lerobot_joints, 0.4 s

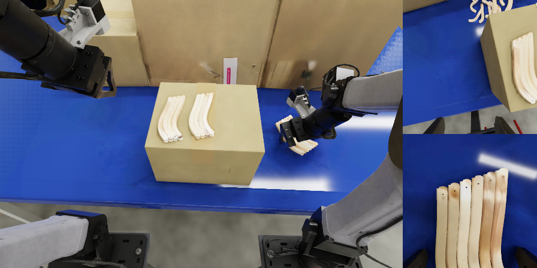R joints -14 93 48 -27 -10 -29, 317 -272 17, 32 10 -94, 29 -96 -1, 92. L joints -7 66 87 -85 4 7, 225 196 284, 42 -11 -90, -25 -97 0, 52. Camera -79 1 556, 59 2 -80, 2 -100 -1
{"right_j1.pos": -13.6, "right_j2.pos": 93.0, "right_j3.pos": 47.5, "right_j4.pos": -27.2, "right_j5.pos": -9.6, "right_j6.pos": -29.3, "right_grip.pos": 100, "left_j1.pos": -6.5, "left_j2.pos": 65.9, "left_j3.pos": 87.1, "left_j4.pos": -85.1, "left_j5.pos": 4.3, "left_j6.pos": 7.4, "left_grip.pos": 56}

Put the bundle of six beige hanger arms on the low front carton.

{"right_j1.pos": -12.6, "right_j2.pos": 93.5, "right_j3.pos": 47.2, "right_j4.pos": -25.8, "right_j5.pos": -8.7, "right_j6.pos": -28.0, "right_grip.pos": 100, "left_j1.pos": -6.5, "left_j2.pos": 65.9, "left_j3.pos": 87.1, "left_j4.pos": -85.1, "left_j5.pos": 4.3, "left_j6.pos": 7.4, "left_grip.pos": 57}
